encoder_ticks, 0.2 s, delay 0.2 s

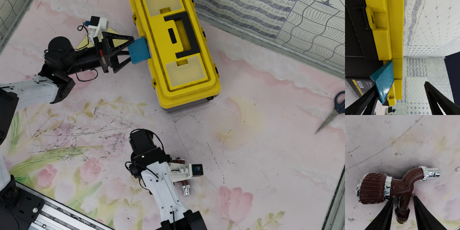R joints 48 112 71 -54 9 108, 236 -79 18, 6 -16 -99, -86 -50 3, 39. L joints -5 114 57 56 44 -88, 499 147 180, 66 -75 -1, 2 0 100, 87. Camera 132 -153 1199, 23 11 -97, 42 -91 0
2589,3317,2858,1434,2151,3278,39,1995,3348,2696,2689,2551,1043,87

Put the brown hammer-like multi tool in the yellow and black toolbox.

2590,3315,2857,1433,2152,3276,0,1997,3390,2686,2739,2556,1079,87
